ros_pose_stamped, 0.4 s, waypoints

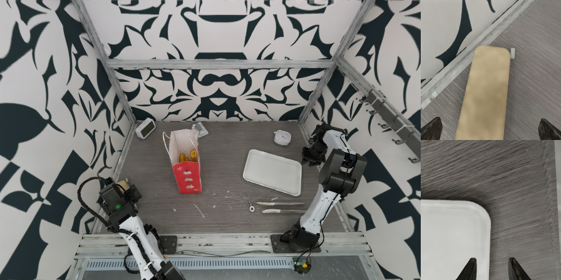R 359 -454 76, -1 0 -100, -31 -95 0, 33. L 171 449 111, 55 45 -71, 64 -77 1, 92. Camera -131 69 882, 63 -1 -78, -1 -100 1
right_pose: {position: {x: 0.3592, y: -0.4541, z: 0.0758}, orientation: {x: -0.987, y: 0.159, z: 0.005, w: 0.000}}
right_gripper: {position: 0.0332}
left_pose: {position: {x: 0.1711, y: 0.4491, z: 0.1114}, orientation: {x: -0.868, y: -0.316, z: -0.362, w: 0.126}}
left_gripper: {position: 0.0920}

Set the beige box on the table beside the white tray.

right_pose: {position: {x: 0.3593, y: -0.4540, z: 0.0759}, orientation: {x: -0.987, y: 0.160, z: 0.005, w: 0.000}}
right_gripper: {position: 0.0341}
left_pose: {position: {x: 0.1834, y: 0.4717, z: 0.0570}, orientation: {x: -0.887, y: -0.264, z: -0.363, w: 0.107}}
